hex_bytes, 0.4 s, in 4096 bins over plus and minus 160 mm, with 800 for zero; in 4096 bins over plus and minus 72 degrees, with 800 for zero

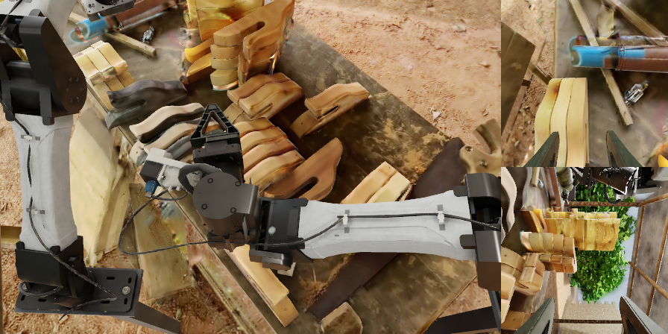R -63 460 326, -14 1 99, -2 -100 0, 63. L -321 503 644, -45 82 35, 77 15 62, 47. Camera 657, -2 88 47, 100 2 0

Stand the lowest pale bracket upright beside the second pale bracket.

8008008008008008005046DE9D871D68C85E9EC79D
